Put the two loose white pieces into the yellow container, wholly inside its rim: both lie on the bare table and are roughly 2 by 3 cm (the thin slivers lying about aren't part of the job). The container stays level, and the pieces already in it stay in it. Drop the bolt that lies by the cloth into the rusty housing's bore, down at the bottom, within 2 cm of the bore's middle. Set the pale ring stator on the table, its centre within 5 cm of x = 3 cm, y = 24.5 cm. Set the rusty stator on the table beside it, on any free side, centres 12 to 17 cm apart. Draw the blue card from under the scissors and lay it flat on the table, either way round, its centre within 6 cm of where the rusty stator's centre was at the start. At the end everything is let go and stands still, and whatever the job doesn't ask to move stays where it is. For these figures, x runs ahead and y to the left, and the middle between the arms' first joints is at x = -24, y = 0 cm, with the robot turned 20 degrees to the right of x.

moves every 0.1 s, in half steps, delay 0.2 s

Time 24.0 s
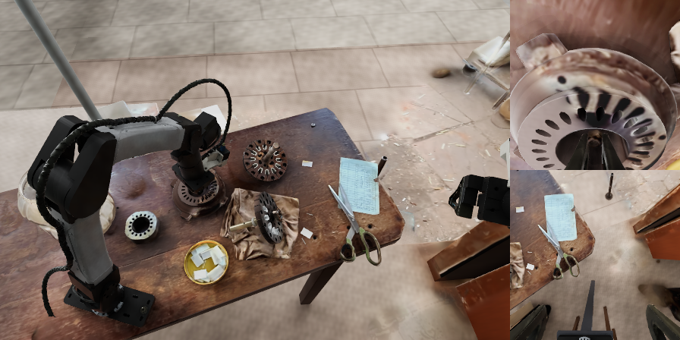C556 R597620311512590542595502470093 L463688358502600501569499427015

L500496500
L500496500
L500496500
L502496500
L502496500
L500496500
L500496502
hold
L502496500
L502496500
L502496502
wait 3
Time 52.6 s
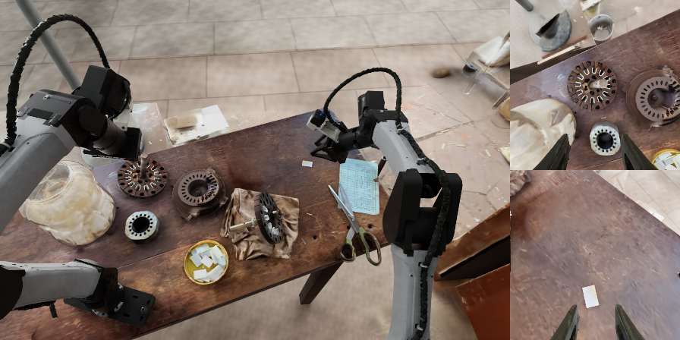C556 R543678384436571530542499591036 L429641357490589545599514494049

R487538487493492513500
R489542483489494511500
R491544483487496509500
R491546483485496509500
R493544483487498507500
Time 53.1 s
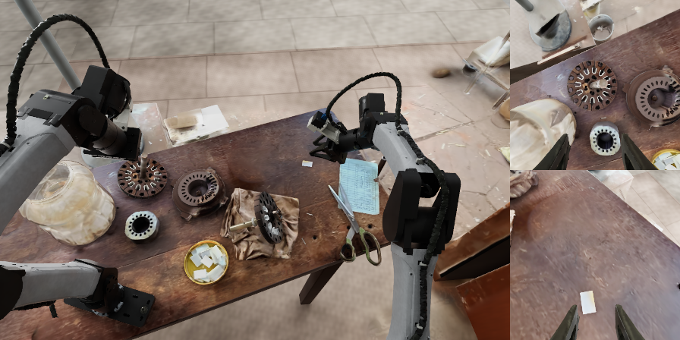C556 R542677385432567530537496593036 L429641357490589545599514494049

R495536486488498505500
R497516488492500503500
R500502494
R500500496
R500500496
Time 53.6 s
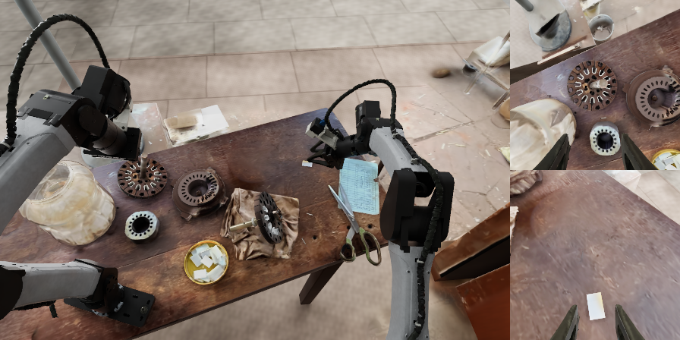C556 R541683383429566526536502593036 L429641357490589545599514494049

hold
hold
hold
R502516500
R502530502
R502540504
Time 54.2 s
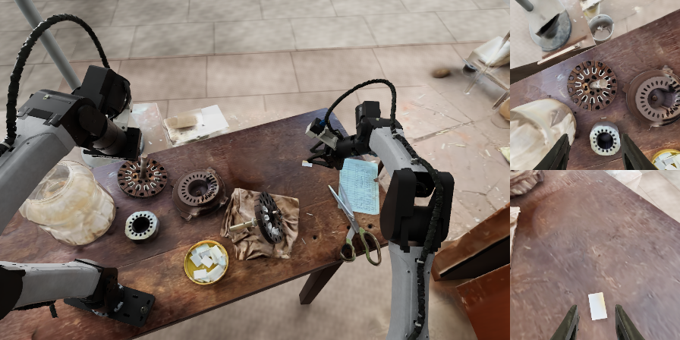C556 R541683382429566525536503593036 L429641357490589545599514494049

R501546508
R501542508
R501534508
R503522510506500500500
R503516512508500499500
